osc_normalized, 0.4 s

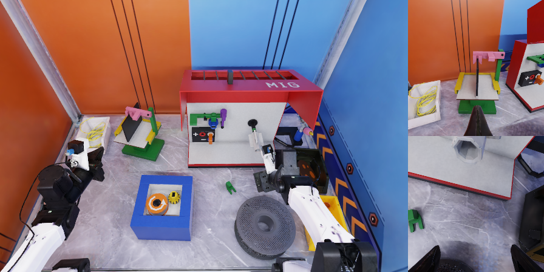R 324 -301 120, 61 1 -79, 21 -97 15, 84. L 338 268 257, 96 -26 -8, -26 -97 -1, 0. Camera -127 -58 873, 65 -1 -76, -1 -100 0

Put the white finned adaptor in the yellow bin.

[0.087, 0.034, 0.005, -0.004, -0.308, -0.011, -0.77, 0.000, 0.000, 0.000, 0.000, 0.000, 0.000, 1.00]
